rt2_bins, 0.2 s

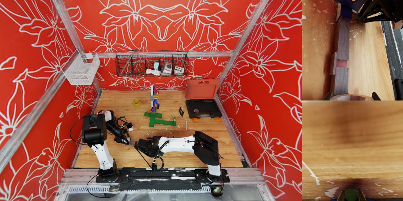R 143 47 18, 25 1 -97, 3 100 1, 12. L 204 228 54, -37 -70 -61, -87 3 49, 48. Camera -138 59 881, 65 1 -76, 0 -100 -1

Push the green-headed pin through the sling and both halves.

0 131 127 128 128 130 129 231 128 128 128 128 128 128 245
